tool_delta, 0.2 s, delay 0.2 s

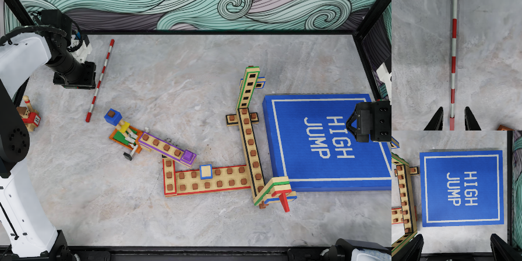R 337 462 247, 0 91 42, 100 0 -1, 82. L -314 645 477, 4 97 25, 100 -2 -7, 27. Camera 717, 0 89 45, 100 0 0

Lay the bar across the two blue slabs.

R500500500500500500501 L503498515501501503499
